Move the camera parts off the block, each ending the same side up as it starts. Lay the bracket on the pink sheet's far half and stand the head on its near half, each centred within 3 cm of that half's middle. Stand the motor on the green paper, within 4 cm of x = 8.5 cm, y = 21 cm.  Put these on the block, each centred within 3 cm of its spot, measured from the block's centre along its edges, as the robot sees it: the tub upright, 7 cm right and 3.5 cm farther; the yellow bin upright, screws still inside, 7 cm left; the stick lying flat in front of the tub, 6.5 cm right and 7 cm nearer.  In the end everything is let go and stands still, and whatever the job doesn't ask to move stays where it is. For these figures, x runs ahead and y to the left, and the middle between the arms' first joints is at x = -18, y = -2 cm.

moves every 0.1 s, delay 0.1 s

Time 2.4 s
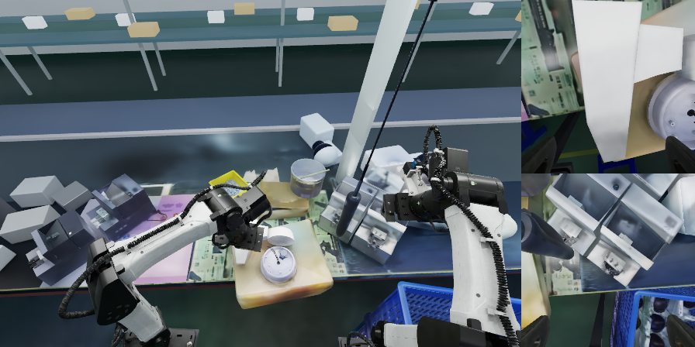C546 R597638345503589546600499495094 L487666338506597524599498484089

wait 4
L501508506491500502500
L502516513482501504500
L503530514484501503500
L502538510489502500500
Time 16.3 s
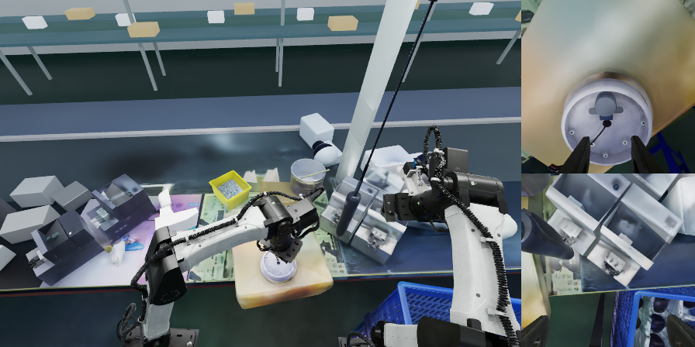C546 R597638345503589546600499495094 L517673333513598516580499439033

L498499499
L498499499
L498499499
L498500499
L498501499
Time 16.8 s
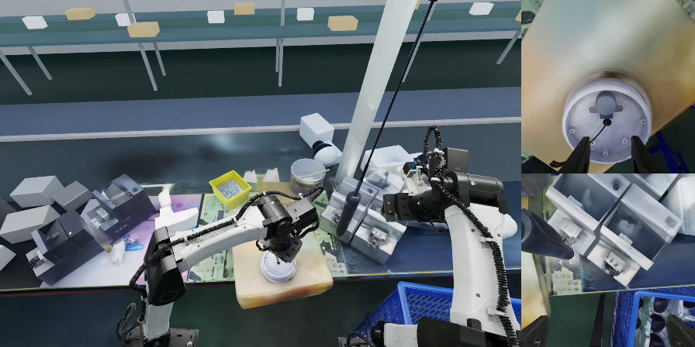C546 R597638345503589546600499495094 L517672333514598516580499439033

L499502499
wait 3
L501509504500499501500
L502517507500498501500
L505525511
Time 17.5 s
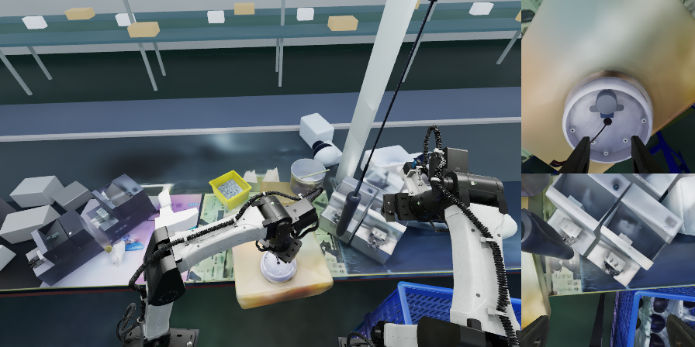C546 R597638345503589546600499495094 L517672332513598516580499439033

L507529514500497500500
L509527514
L510527512
L509523508
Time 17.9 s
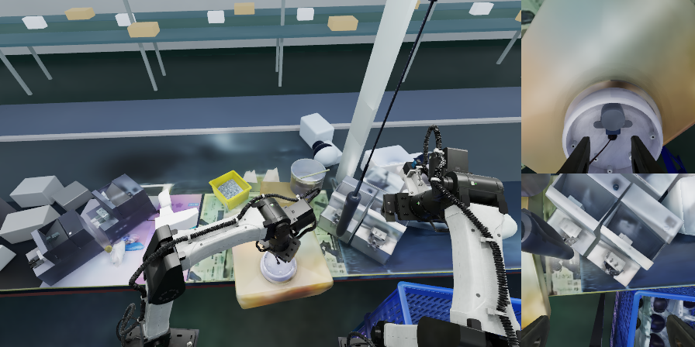C546 R597638345503589546600499495094 L517677335514598517581498441033

L507521505
L504518503499500503500
L503517503499500503500
L503517502498500503500
